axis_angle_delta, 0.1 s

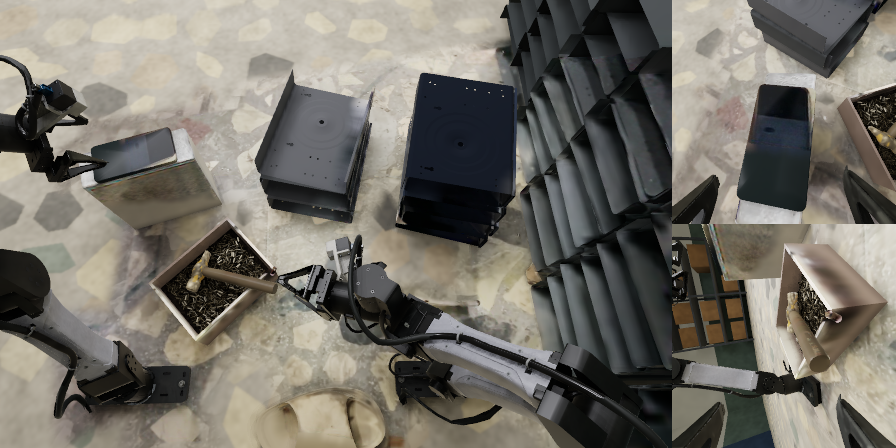R 158 -11 162, 28 91 -32, -12 -29 -95, 79. L 392 343 301, 38 -56 -73, -88 -45 -11, 91. Camera -27 -81 875, 40 -2 -91, -2 -100 1

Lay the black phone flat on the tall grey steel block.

right position: 0.0 -0.3 1.1; rotation: -0.05 -0.26 0.96 0.7; gripper: 8.0
left position: -0.7 -0.3 0.9; rotation: -0.41 -0.91 -0.03 1.5; gripper: 9.2
